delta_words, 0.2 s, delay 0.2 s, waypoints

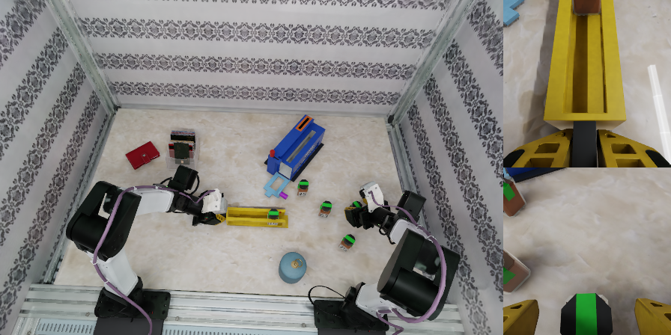R 343 892 421, -35 65 68, 89 -1 46, 62. L -87 924 399, 76 65 -2, -4 2 -100, 12. Camera 954, 1 85 53, 100 -1 0

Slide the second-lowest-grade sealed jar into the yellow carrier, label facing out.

R near 1 tipaway 0 close 62 L close 12
